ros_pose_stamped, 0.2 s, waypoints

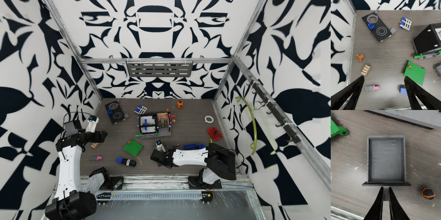R 149 -41 44, 42 15 -90, 37 -93 2, 12. L 239 353 210, 62 -5 -78, -10 -100 -1, 89. Camera -129 -46 891, 63 -2 -77, -1 -100 1
right_pose: {position: {x: 0.1494, y: -0.0408, z: 0.0437}, orientation: {x: -0.956, y: -0.185, z: -0.225, w: 0.034}}
right_gripper: {position: 0.0115}
left_pose: {position: {x: 0.2389, y: 0.3535, z: 0.2100}, orientation: {x: 0.942, y: -0.046, z: 0.332, w: 0.012}}
left_gripper: {position: 0.0894}

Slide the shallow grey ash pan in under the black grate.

right_pose: {position: {x: 0.1806, y: -0.0548, z: 0.0545}, orientation: {x: -0.965, y: -0.088, z: -0.247, w: 0.026}}
right_gripper: {position: 0.0000}
left_pose: {position: {x: 0.2390, y: 0.3537, z: 0.2101}, orientation: {x: 0.942, y: -0.046, z: 0.332, w: 0.012}}
left_gripper: {position: 0.0899}
